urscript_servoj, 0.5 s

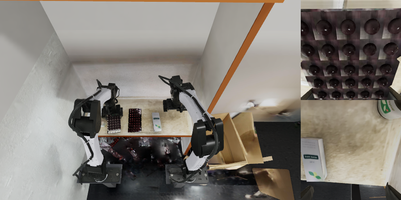R joints 12 94 78 -65 2 8, 326 -163 510, 18 1 -98, 8 -100 1, 91. L joints -5 112 77 -61 1 -14, 325 202 402, -11 0 -99, 16 -99 -2, 79. Camera -159 -25 1310, 57 0 -82, 1 -100 1
servoj([0.2139, 1.6338, 1.3679, -1.1280, 0.0392, 0.1318]) # right
rq_move(3) # right
servoj([-0.0856, 1.9551, 1.3375, -1.0680, 0.0159, -0.2381]) # left
rq_move(35) # left

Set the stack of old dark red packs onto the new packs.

rq_move(0) # right
servoj([-0.3061, 1.9415, 1.4654, -1.1230, 0.0177, -0.3958]) # left
rq_move(66) # left
